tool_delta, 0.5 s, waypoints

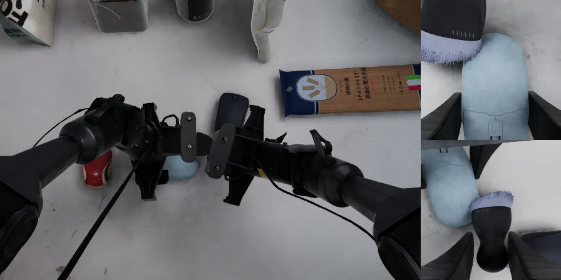R 14 930 283, -57 74 36, 27 -24 93, 28. L -84 962 269, 21 98 1, 2 0 -100, 55. Camera 987, 0 95 31, 100 0 0

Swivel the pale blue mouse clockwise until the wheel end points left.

R487482464501500500472 L499500493499499501515
